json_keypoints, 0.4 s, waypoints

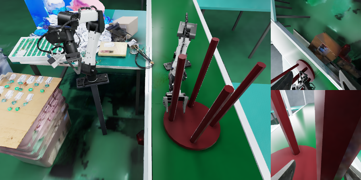R -439 -79 122, -93 33 -14, 35 93 -8, 80. L -186 361 270, -59 -7 -81, 80 13 -59, 80. Camera -878 268 867, 63 -19 -75, -27 -96 2
{"right": {"points": [-326.7, -118.9, 139.3, -455.9, -125.8, 126.4, -421.2, -32.1, 118.1]}, "left": {"points": [-115.2, 369.2, 366.6, -145.7, 367.3, 240.3, -225.5, 354.2, 299.4]}}

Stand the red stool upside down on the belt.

{"right": {"points": [-323.6, -115.4, 136.2, -452.3, -121.3, 118.6, -416.6, -28.1, 110.8]}, "left": {"points": [-115.4, 369.3, 366.5, -145.9, 367.3, 240.2, -225.4, 354.2, 299.0]}}
